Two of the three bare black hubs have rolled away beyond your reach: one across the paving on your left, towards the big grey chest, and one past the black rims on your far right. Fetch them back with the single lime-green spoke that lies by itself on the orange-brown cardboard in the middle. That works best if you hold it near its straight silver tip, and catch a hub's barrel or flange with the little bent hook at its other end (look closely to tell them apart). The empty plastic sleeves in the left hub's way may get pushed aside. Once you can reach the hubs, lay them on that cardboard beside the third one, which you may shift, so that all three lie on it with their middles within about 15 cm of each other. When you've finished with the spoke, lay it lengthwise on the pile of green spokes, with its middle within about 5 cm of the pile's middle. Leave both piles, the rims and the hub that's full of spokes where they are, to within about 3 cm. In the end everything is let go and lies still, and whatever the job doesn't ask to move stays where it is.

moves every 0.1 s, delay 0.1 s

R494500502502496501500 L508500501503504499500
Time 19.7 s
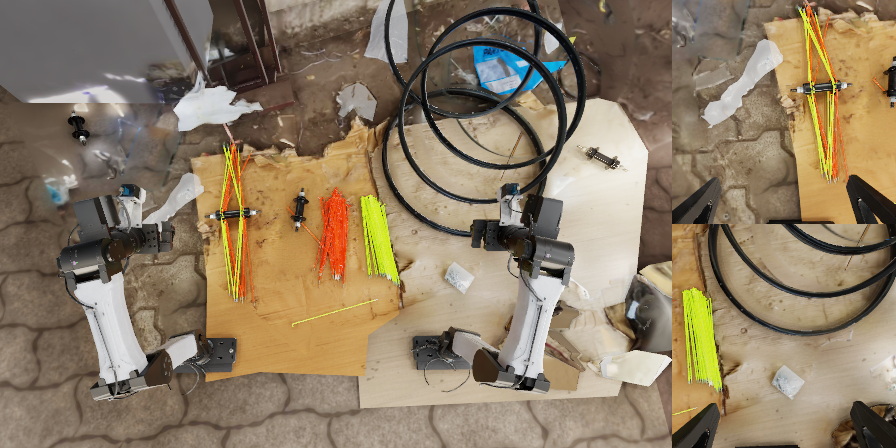C571 R603716323502589545600499498095 L398714313497587548600502503094

R487501503505492502500 L516501503505508498500
R480507501505486503495 L526506497506512498495
R474509497506481503495 L535508492507516498495
R466513493507474503491 L546514485508520499491
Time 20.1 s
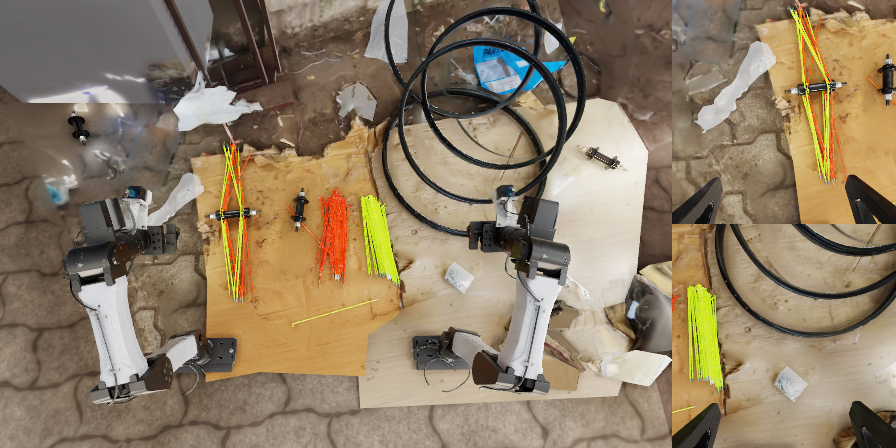C571 R599719322497589545600500506091 L403718312501586550600501495090

R460518491507468504494 L552518481509524499494
R452526488508461505489 L557527478508525500489
R446531487509456506491 L557532477508525501492
R440536483511452507487 L560537476508526501487
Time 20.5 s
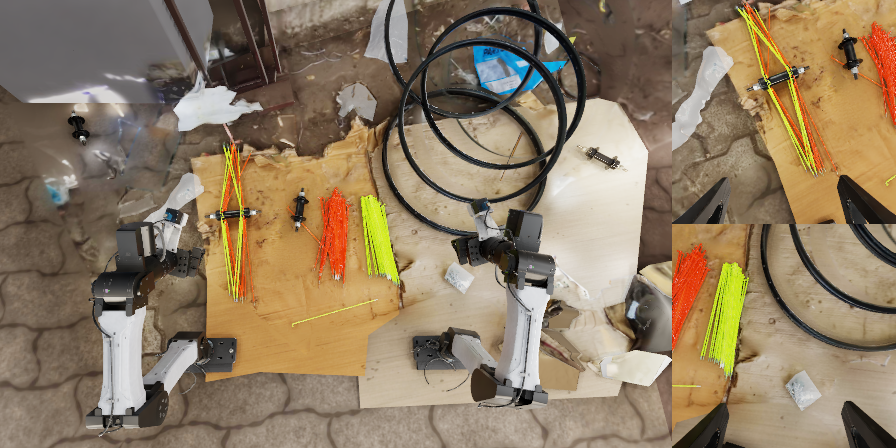C571 R587730317479588543593504537077 L421727303516583553594502467077

R438536481512450508491 L560540476508525500491
R437538479513449510487 L560542476507524498487
R437538477513449512491 L561543476506523496492
R437543473512449514487 L559544474505522495488
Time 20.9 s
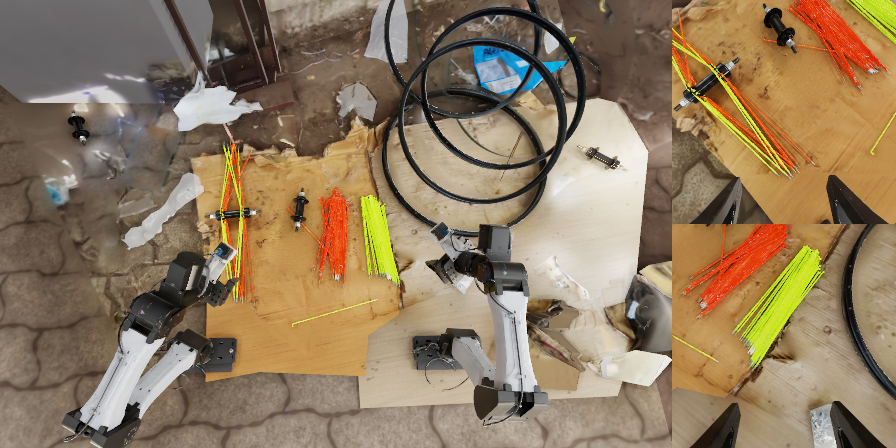C571 R568746309455584530564507576061 L441744290534582546577504436060

R438546470510450516491 L559545473504521495492
R439545467510452519487 L557549472502521497487
R441544465509454521491 L556552471501520498491
R447536467509458522489 L551548472499519497490
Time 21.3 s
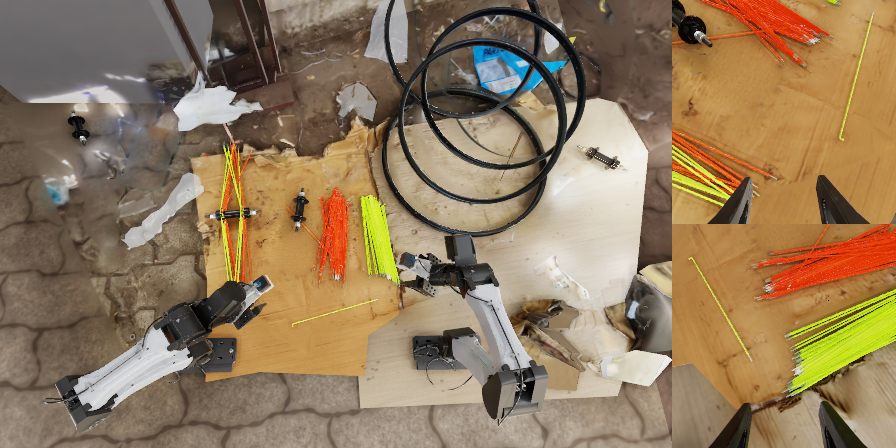C571 R550766296435576504520511597045 L457763278545583532553504415044

R452529470509463522493 L548543471498518495494
R460520476509470521493 L542530474498517493493
R466515478507475519500 L539522474497516492500
R474507484505482516500 L531512480498513492500
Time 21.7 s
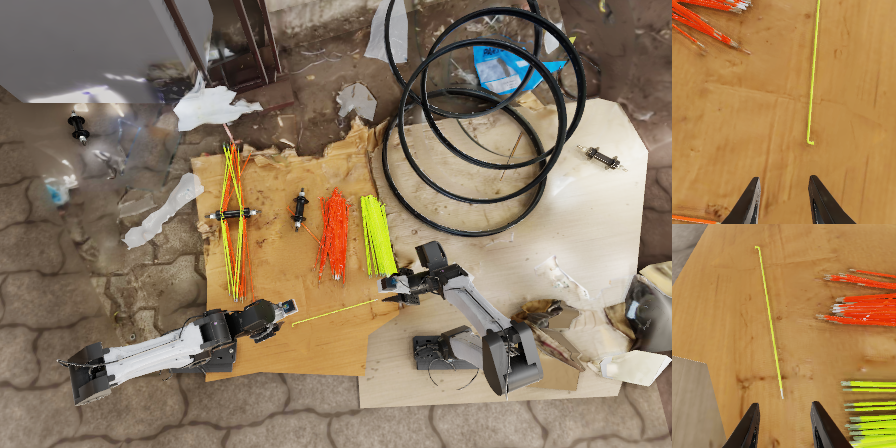C571 R538777286427567484485507599036 L468778269548586519535501406035

R481502488503486514500 L522508486498510494500
R490497493502493508500 L511500497501504496500
R496495497500497504500 L504496503502500498500
R499495496 L501496503
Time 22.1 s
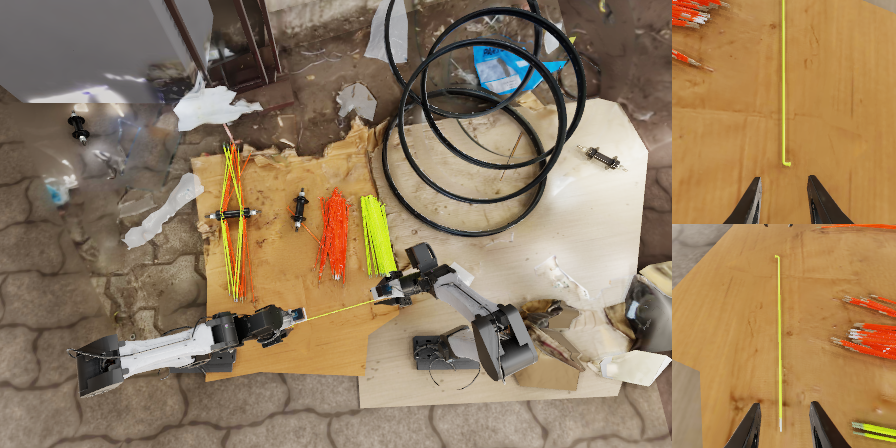C571 R534779285424563481476501597036 L472780266552584515530499405035

R499495495498499502500 L500497502
R499495495498499502500 L500497502
R499495495497499502500 L500497502
R499495495497499502500 L501497502
R499495495497499502500 L501497501
R499495495497499502500 L501497501
R499495495497499502500 L501497501
R499495495498499502500 L501497502
R499495496 L501497502
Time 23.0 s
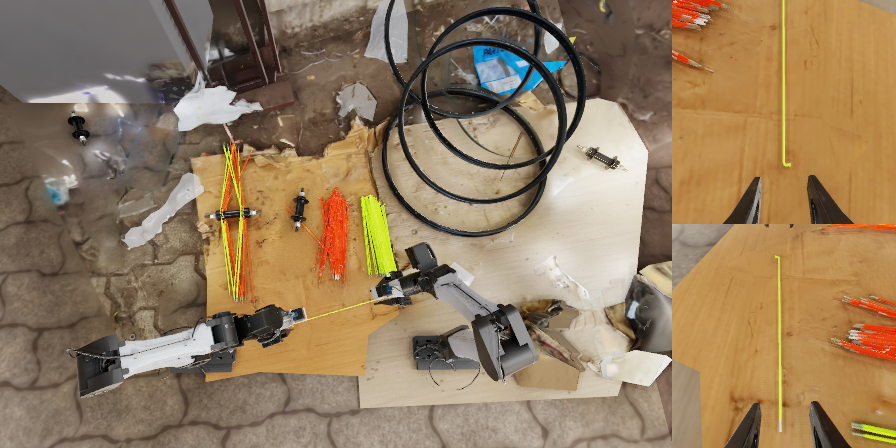C571 R534779285424562480476502597036 L472780266552584515530499405035

R499496498 L501497502
R499497498 L501497501
R499497498 L501497501
R499497499 L501497501
R499497499 L501497501
R499497499 L501497501
R499497499 L501497501
R499497499 L501497501
R499497499 L501497501
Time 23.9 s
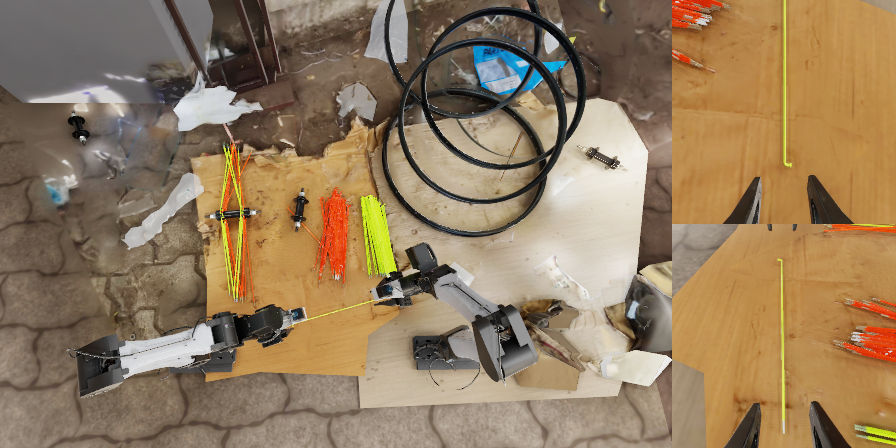C571 R534778284424562479475502597036 L472780267552584516530499405035

R499498500 L501497501
L501497500
L501498500
hold
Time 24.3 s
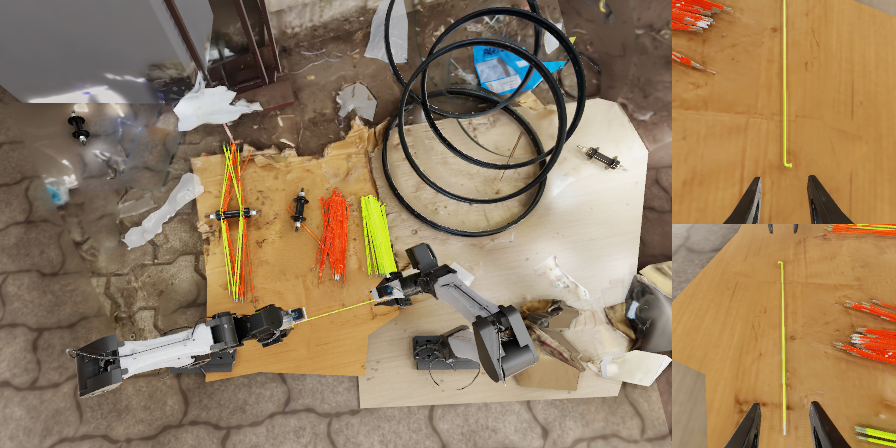C571 R534778284424561479475502597036 L473779267553584516530499405035

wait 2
R497503500501500499500 L505502501501500499500
R496507500503500498500 L509504503
R489509498503500498500 L514510504
R486511497502502497500 L517516504
R481515494500503496500 L519519504
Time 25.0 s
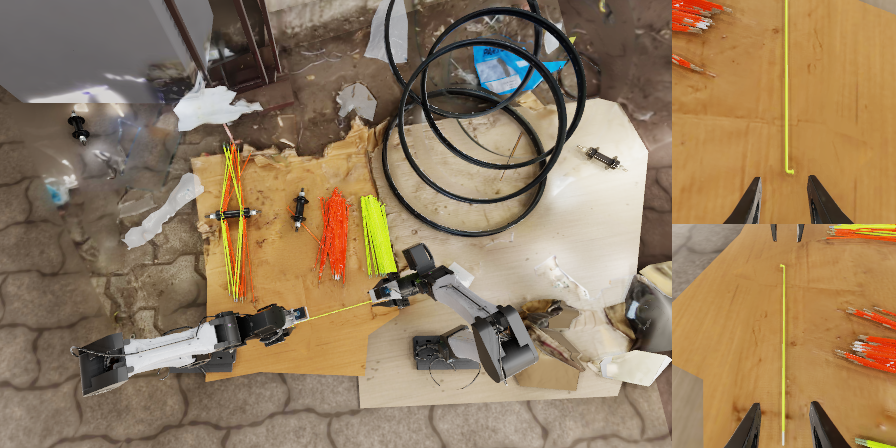C571 R531778282424561477472500596036 L475782268551584516530500405035

R479516496499504496500 L519521504
R479516499500505497500 L515520503501500498495
R481517501500506497500 L510519502501500498495
R487518503500506497495 L505519501
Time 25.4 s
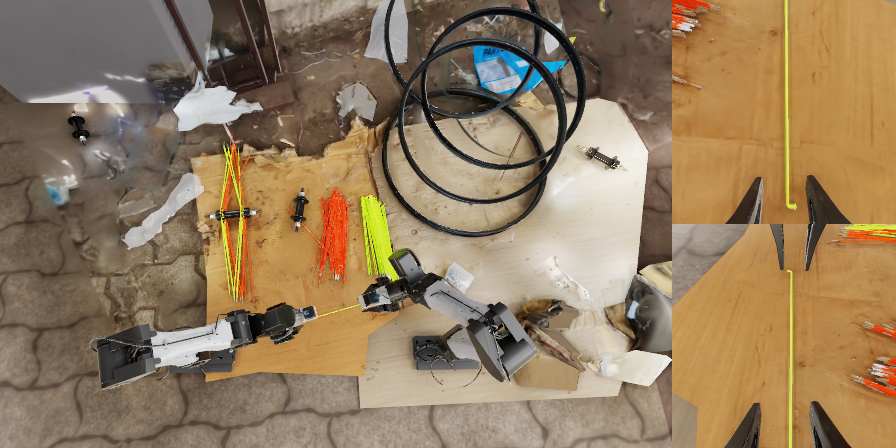C571 R524781279425561476471502596036 L480788269552584517530501404031

R490518504501505497495 L501520500
R494519506501505498500 L499519499
R496519504501504498500 L499518499
R498518503501504498500 L498515499
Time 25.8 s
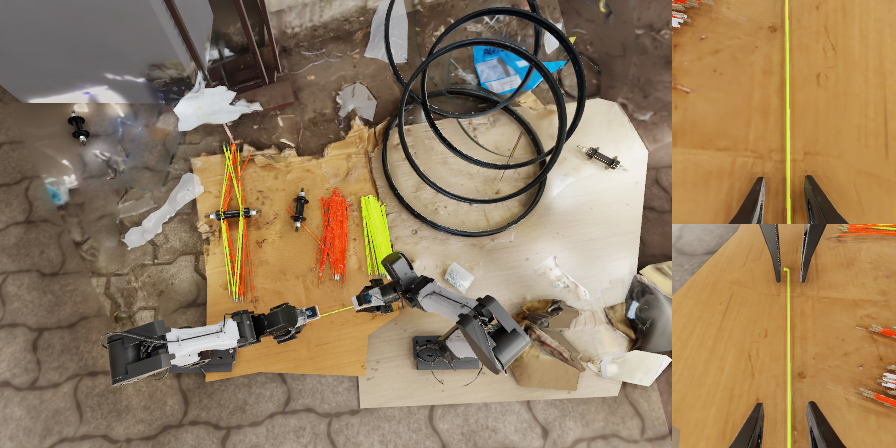C571 R521785279425561477473503596032 L481792269553583517530501404031

R498517503502503498500 L497513498
R498514503502503498500 L494511497
R499513503502503498500 L493509497498500503500
R500506502501502499500 L492509497497500503490
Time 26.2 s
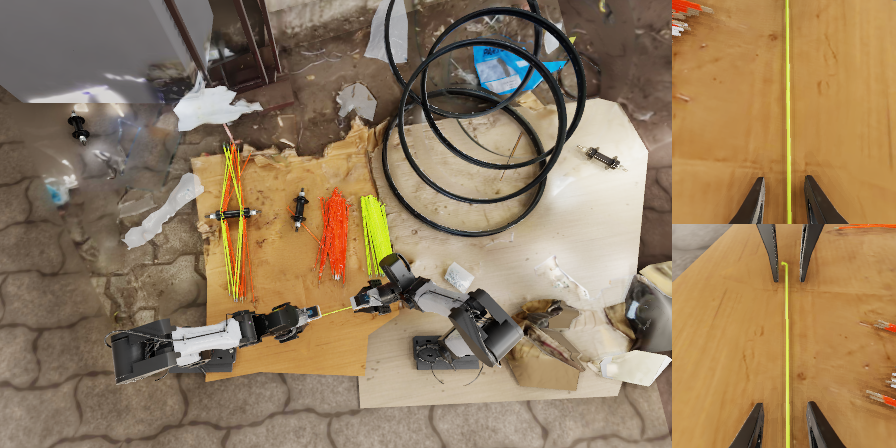C571 R520787279424561477473502596032 L483792270555581518530501404031

R500501501500501500500 L492509497497500503490
L493509496498500503473
L493509496498500504478
L493509495498500504493
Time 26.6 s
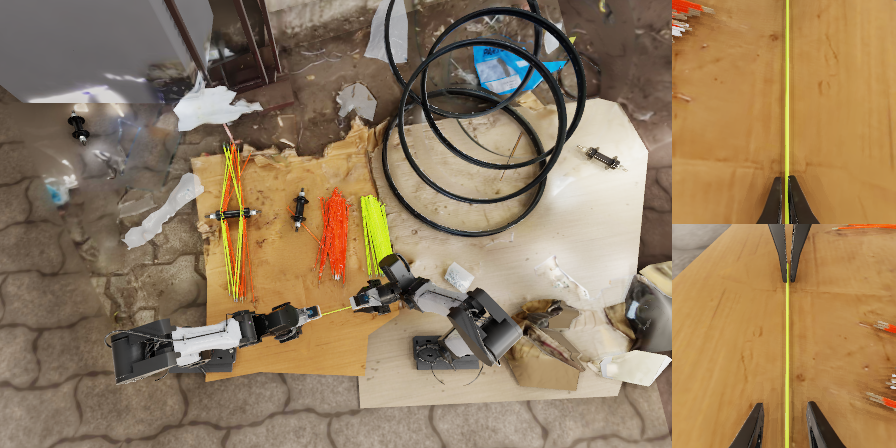C571 R520787279424561477473502596032 L483792270555581518530501405001

L493509496497500503500
L493509496497500503500
L493509496497500503500
R500505500 L493503496497500506499
R501508500 L494497496497500508499
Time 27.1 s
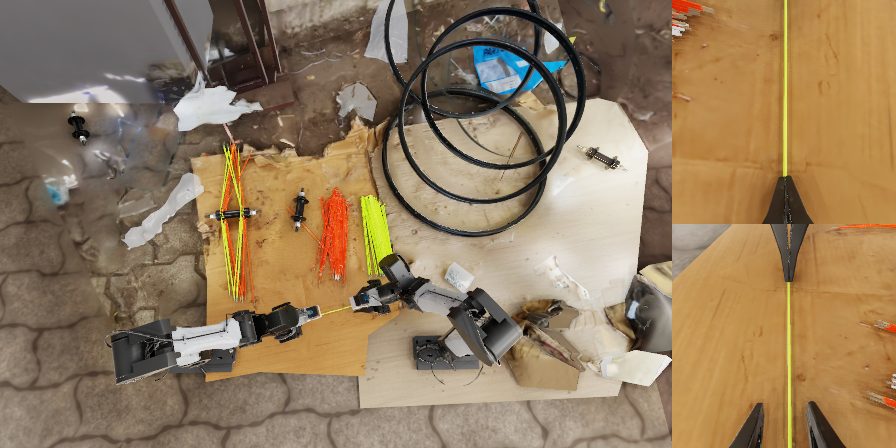C571 R520787280424561478474502596032 L483792270555582518530501405001

R502512499 L493489497496500512499
R503516497 L491484497496499514499
R502514498 L489488497496499515499
R501511499 L485496496496499515499
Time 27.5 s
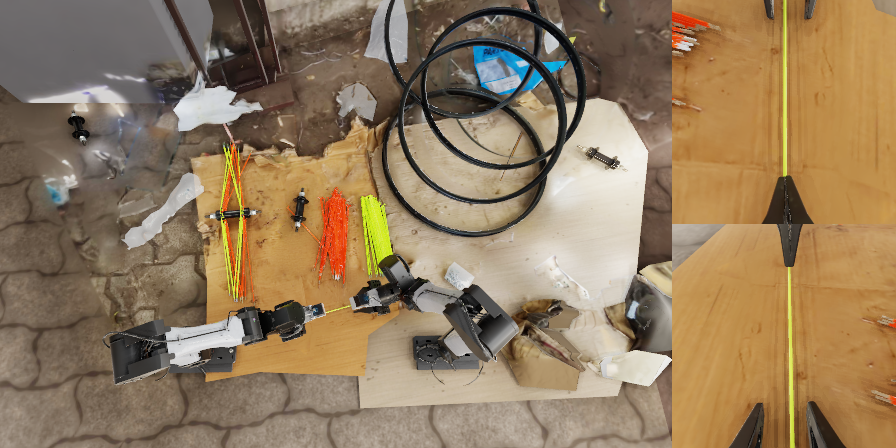C571 R520790279424561478474503596032 L485784271549586517530502405001

R500505501500500500489 L484507494495500512499
R500502501500500499489 L486512492495500508499
R500502500499500499473 L489513493496500505499
R500502500499500499478 L493511494497500503499
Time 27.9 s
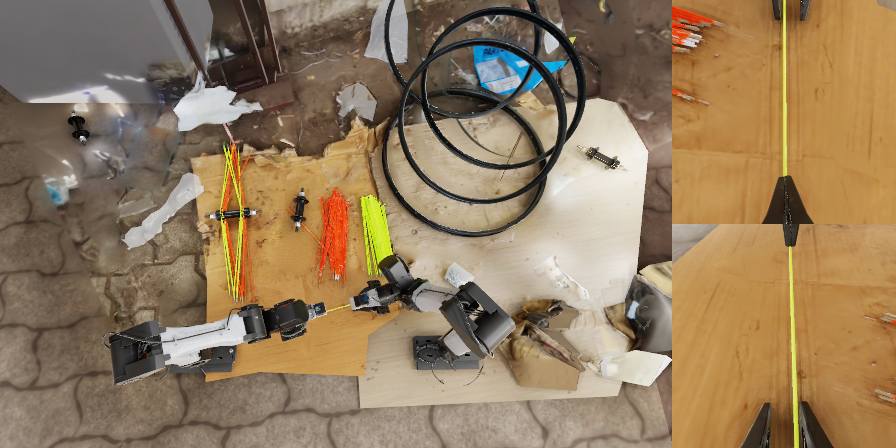C571 R520790280424561478474502596008 L483783270544589514529501404001

R501502500500500499492 L493510496497500503499
L492510497498499504499
L492510497498499504499
L492510497498499504499
L492510497498499504531
L492510497498499504531
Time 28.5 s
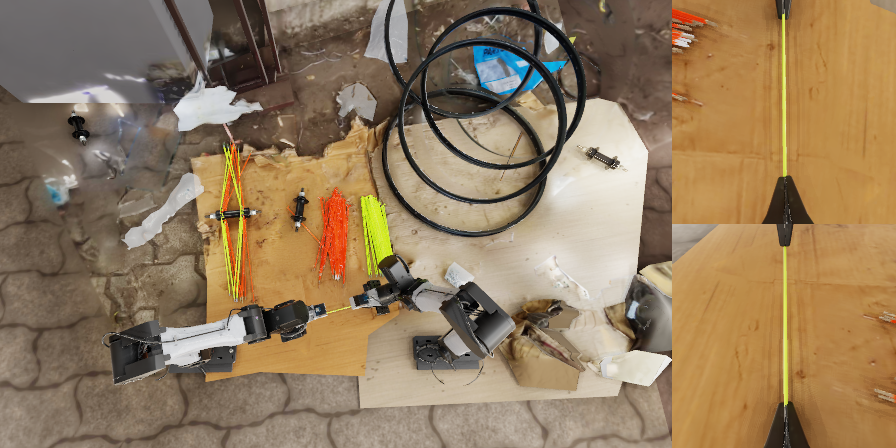C571 R520790280424561478474503597002 L483783270544589514529501404011

L492510497498500503521
L493510497498500503500
L493509497498500503500
L493509497498499503500
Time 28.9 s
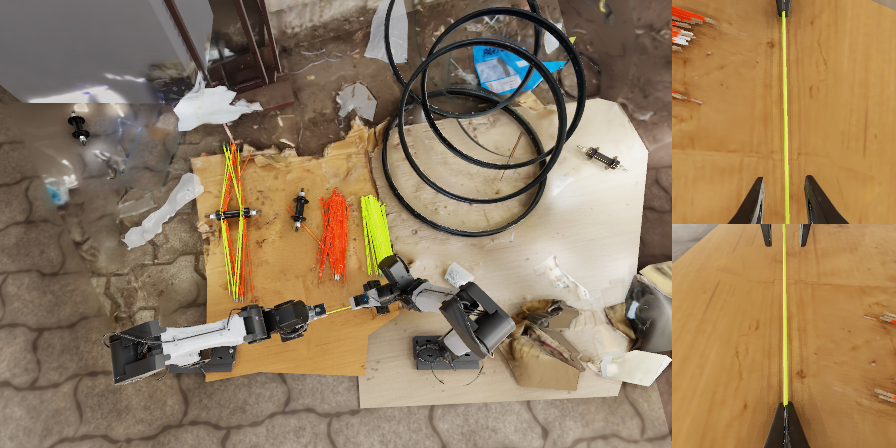C571 R520790280424561478474502596002 L483783270543589514529501404031

R501494500499500500499 L487506495498499504500
R501487501498499502499 L480502493497500505500
R504479501498499502499 L475488491498500504505
R506471502499499503499 L473474490498500502505
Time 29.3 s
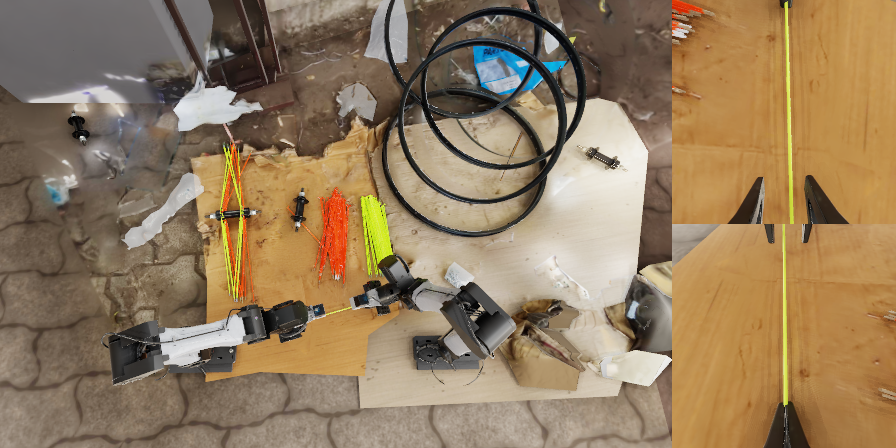C571 R521789279425561476473504596002 L480782269542590513529501404033

R509463503500499504499 L466464488498500501507
R512460502499499503499 L460461486497500502505
R514464500 L459463486497501503506
R513468498497498501499 L460468486496501505500
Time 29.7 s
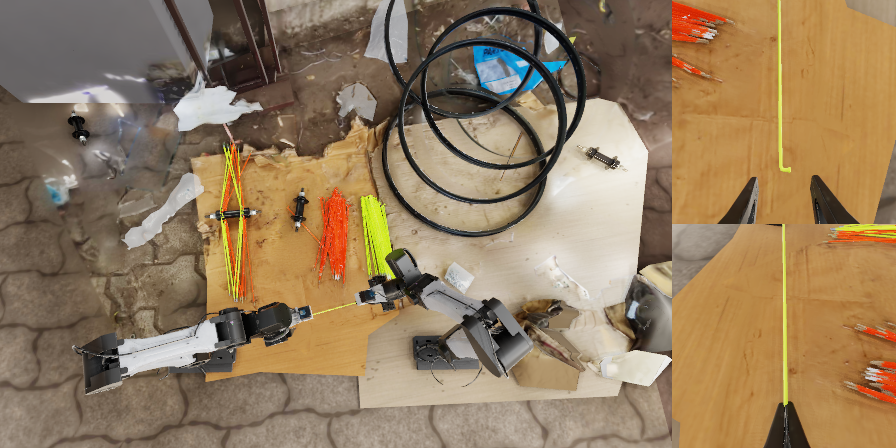C571 R523778282423560479474501597002 L472767266546588515529501404042

R511477495497498500499 L467481487495501506500
R508483494497498500499 L474490488495501507500
R506493495499499500499 L484502493497500506500
R503501498500500499499 L492507498499499504500
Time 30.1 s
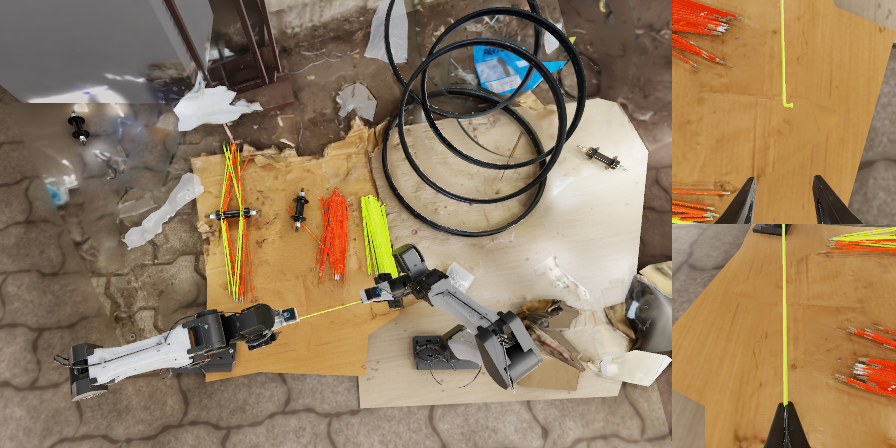C571 R527774281424561476473504596002 L465761264543589513529500404043

L497506500
L498505500
L498505499
L498505499
L498505499
L498505500
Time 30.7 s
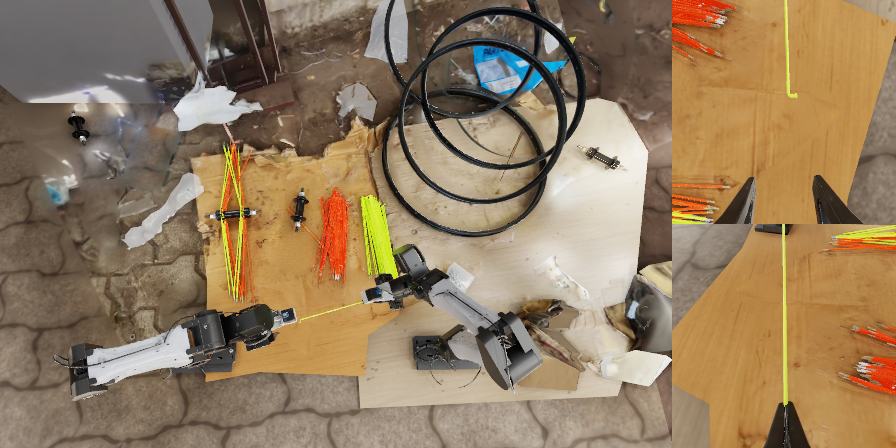C571 R527774281424561477473504596002 L464761264542590513529500404043

L498505500
L498505500
L498505499
L498505499
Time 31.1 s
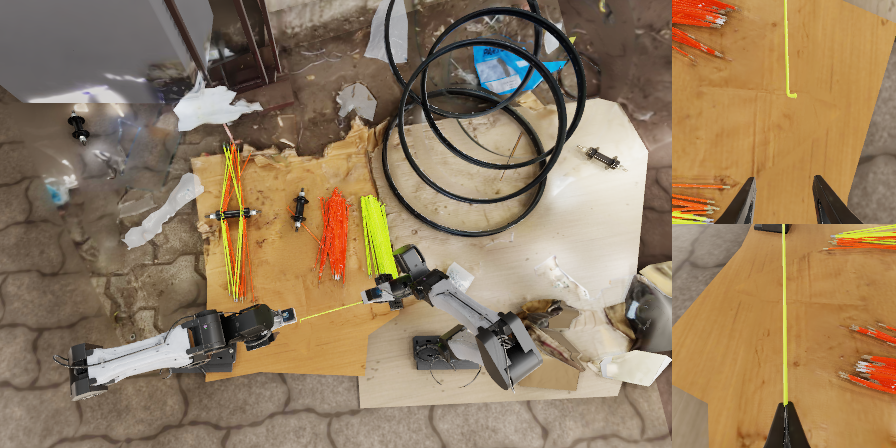C571 R527774281424561477473503596002 L464762264542590513529500404043

L499505499
L499504500
L499504500
L499503500
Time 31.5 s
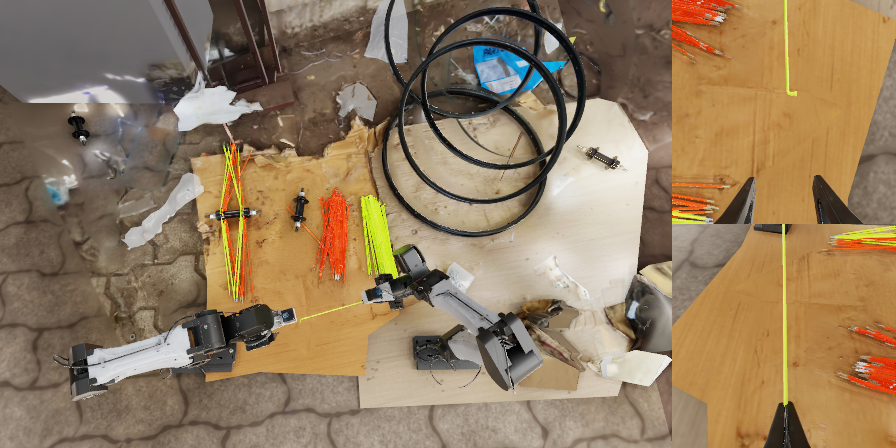C571 R527774281424561477473503596002 L464762264542590513529500404043

L499503499
L499503499
L499503500
L499503500
L499503500
L499503499
L499503500
R506500504502502498499 L499503500
R512499508505503496499 L499503500
R519492516509506496499 L500503499
R524486522513506497499 L500503499
R532479528517508498499 L500503500
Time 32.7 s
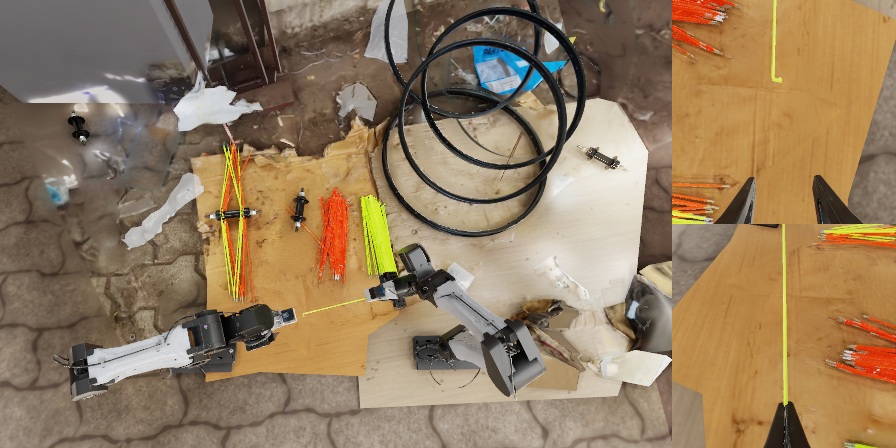C571 R531772286424564487480496598002 L464762264542590513529500404043

R539474533520508497499 L499503500
R547467539524510496499 L499503500
R553463541526511495499 L500502500
R558461541526511493499
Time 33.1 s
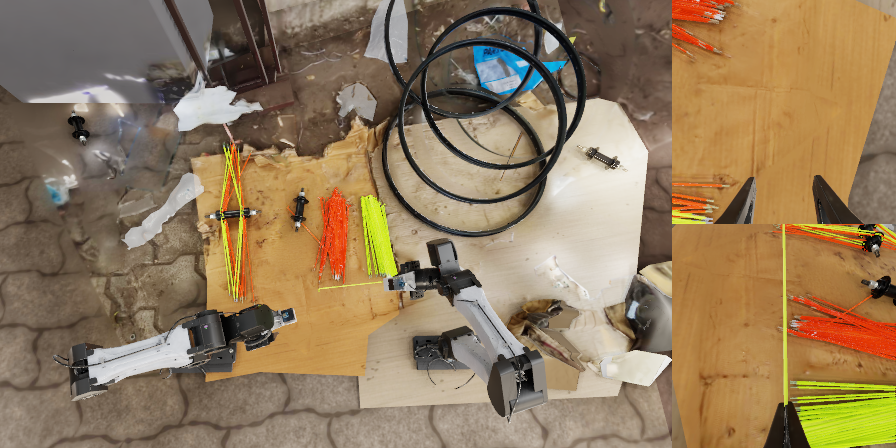C571 R546762299426565515496474596002 L464762264542590513529500404043

R560461540525511491499
R561463540523511490499
R561465540521512490499
R564461545524513488499
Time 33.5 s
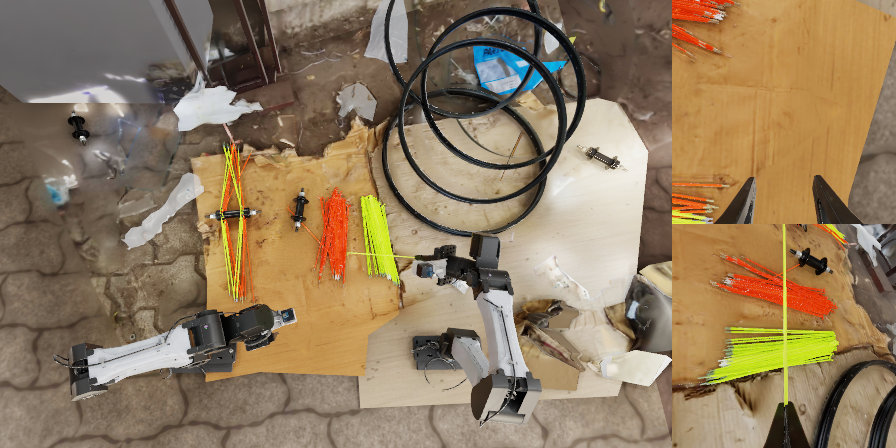C571 R567750314437564545511450586002 L464762264542590513529500404043

R567457552527514486499
R570455552525515485499
R572455551524517484499
R574457548520519485499
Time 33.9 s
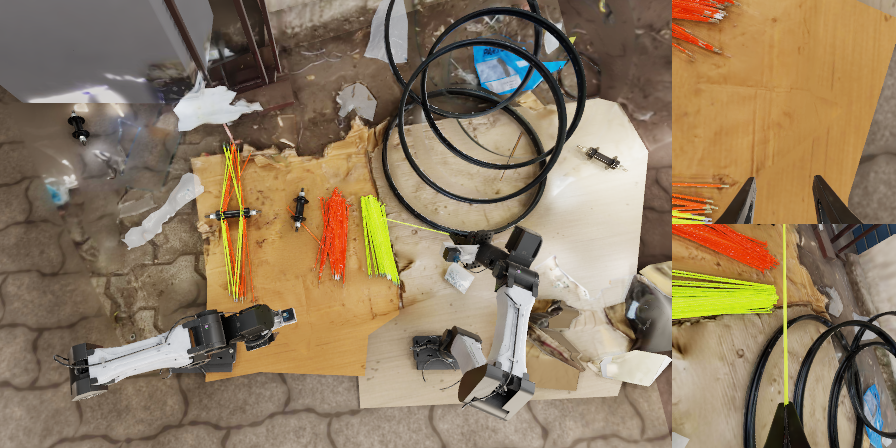C571 R589738328456557569518430569002 L464763264541590513529500404043

R576459546518521486499
R579461546517522485499
R582461546516523485499
R585464544515524484499
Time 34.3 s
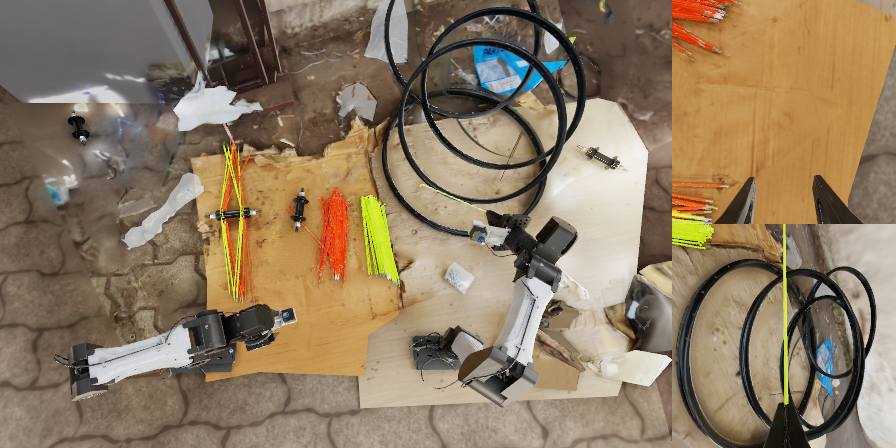C571 R613730341480550584522419554002 L464763264541590513529500404043

R588464543515526483499
R590468541513527482499
R592470540512528482499
R595474538511529482499
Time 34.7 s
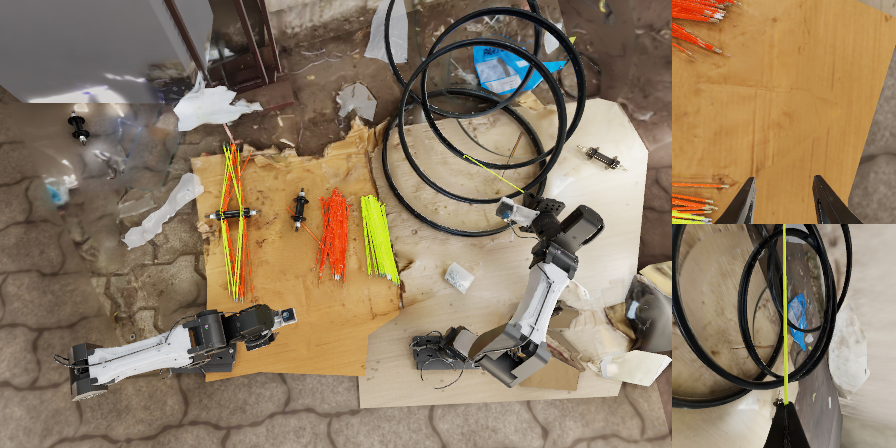C571 R638725353508544589521411541002 L464763264541590513529500404043

R597477535510529482499
R598483531508530481499
R599486529506530481499
R598493525504530481499
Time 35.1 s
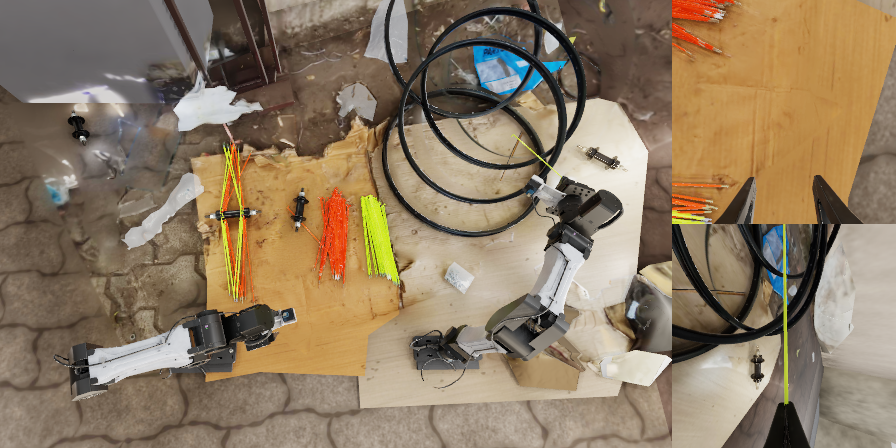C571 R665725363537538584518408534002 L464763264541590513529500404043

R597498523503530481499
R595506518501530482499
R594511516499530482499
R590524511495530485499
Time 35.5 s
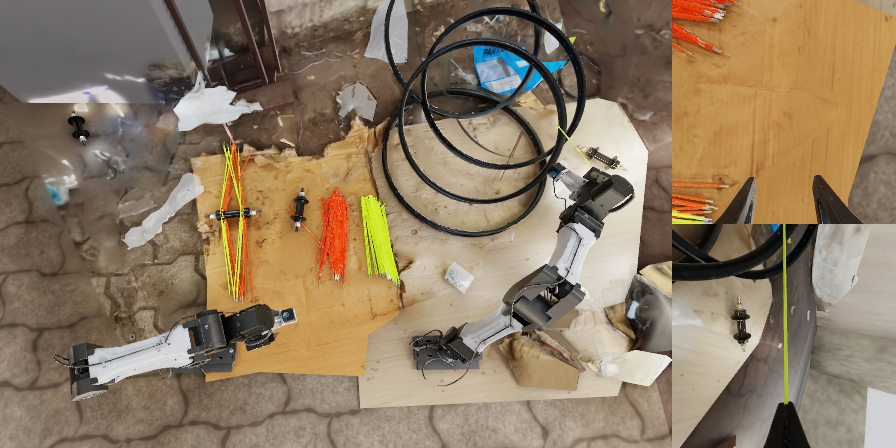C571 R693732371562534570515407532002 L464763264541590513529500404043

R586534506492529488499
R576537502491527490499
R568537498491525492499
R555531496492521493499
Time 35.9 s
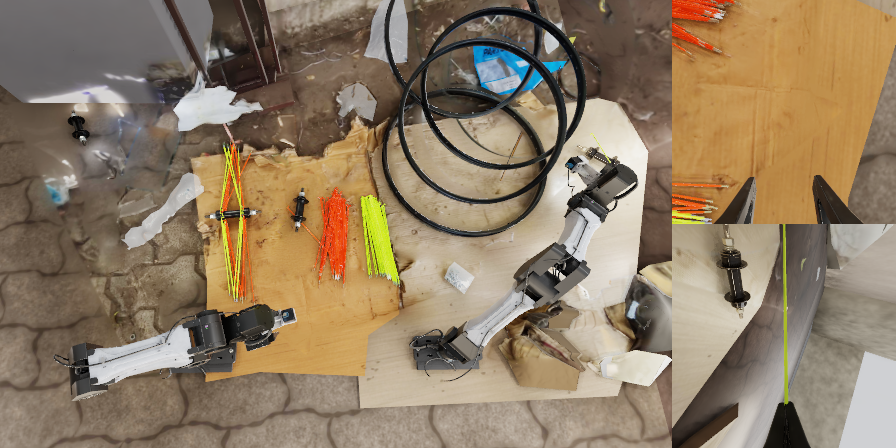C571 R717745375580533550515408537002 L464763264541590513529500404043

R546524496493518494499
R533517494494514495499
R525512494496511496499
R512505499499505497499
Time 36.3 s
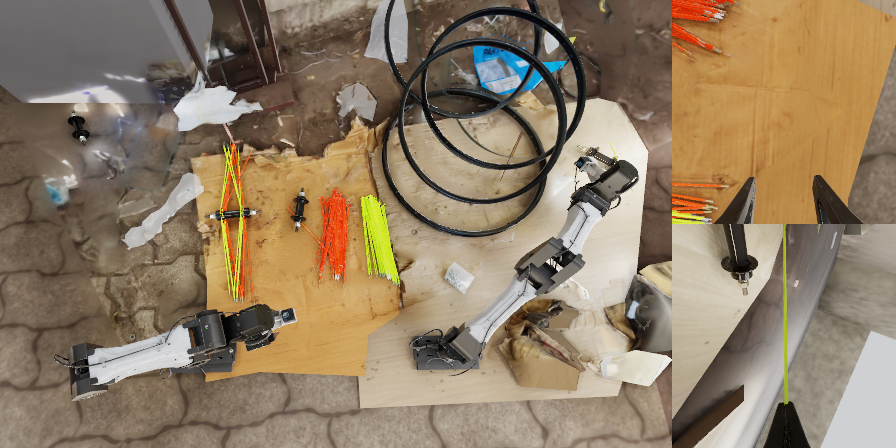C571 R727752375587532537517410540002 L464763264541590513529500404043

R505498505502501497499
R503497505503500497499
R503497505503500497499
R504497504502500497499
R504497504502500497499
R504497503502501497499
R504497503502501497499
R505497503502501497499
R505497503502501497499
R505497503502501497499
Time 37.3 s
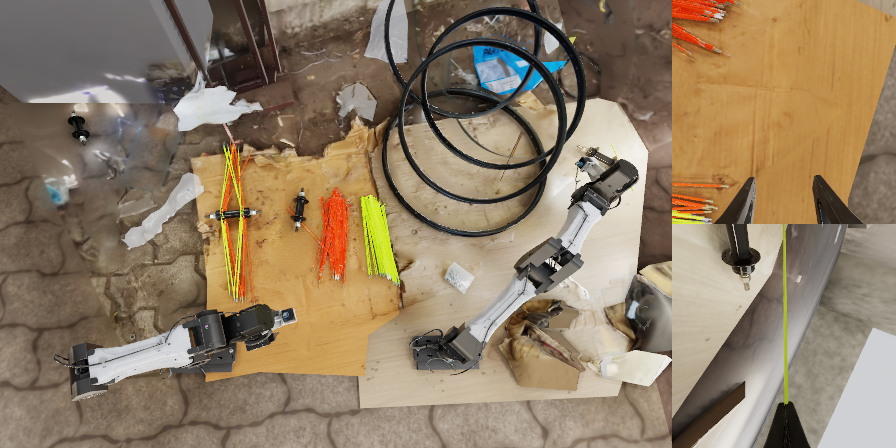C571 R728752375587532536517410539002 L464763264541590513529500404043

R504498503502500497499
R504499503502500497499
R504499503502500497499
R504499503502501497499
R504499503502501497499
R504499503502501497499
R505507504502500497499
R506515506503498497499
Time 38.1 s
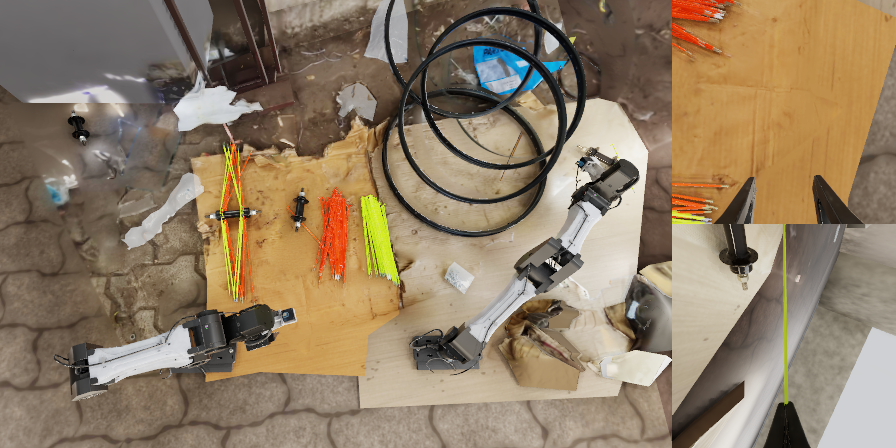C571 R728751375588531537516409539002 L464763264541590513529500404043

R508523506502497498499
R509532505501497499499
R509538503
R510539501499498499499
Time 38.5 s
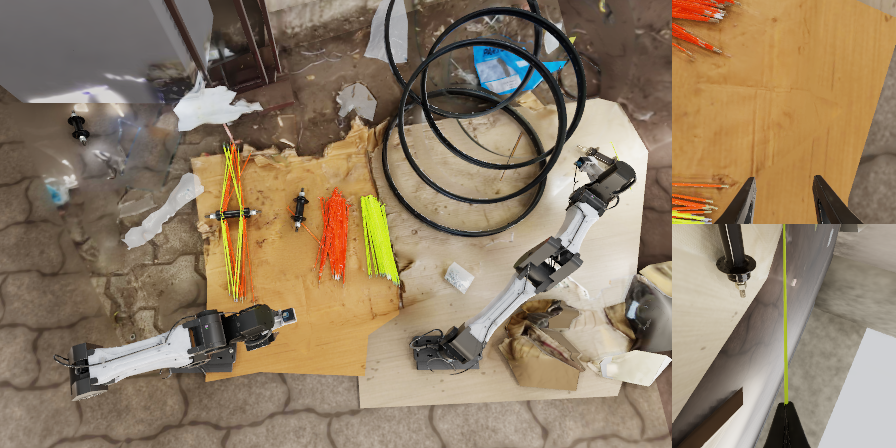C571 R729756377587530540515408537002 L464763264541590513529500404043

R508535500
R507531501
R505525501
R504522501
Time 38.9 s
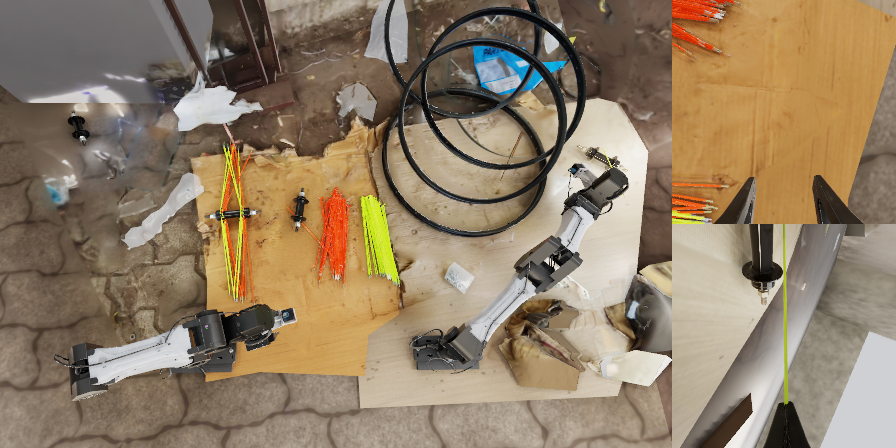C571 R730765377586531540515409538002 L464763264541590513529500404043

R504518500
R504516500
R503508499500502498499
R503502498500504498499
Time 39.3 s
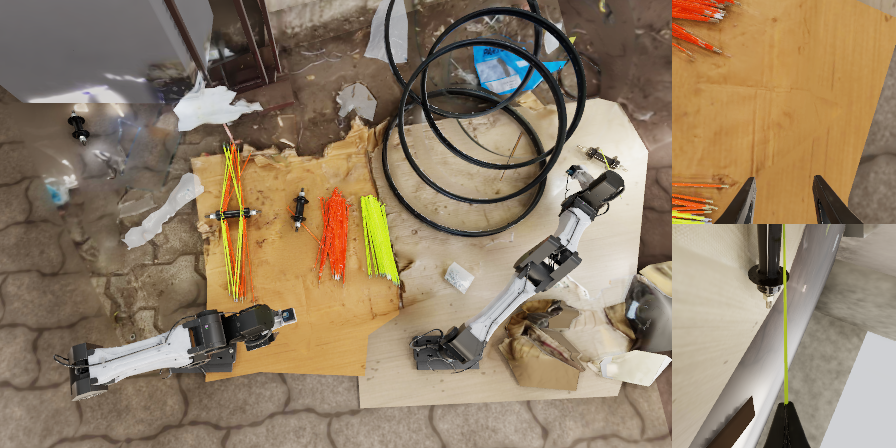C571 R730766377586530541514408538002 L464763264541590513529500404043

R502502498500503499499
R503503498
R503502497
R503503498
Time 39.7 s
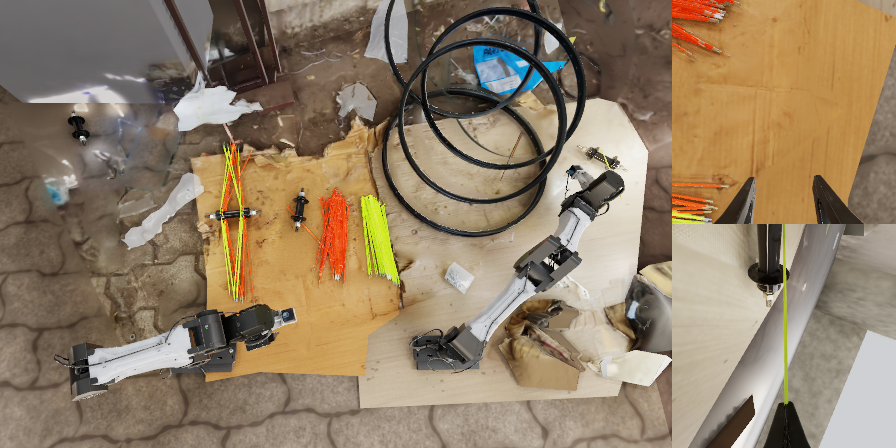C571 R730766377587530540514409538002 L464763264541590513529500404043

R502503498
R502503499
R502503498
R502503498
R503503498
R502503498
R502503498
R502503498
R502503498
R503498497501502498499
R503494497503501497499
R502495494502500497499
R500495493502498498499
R497493487
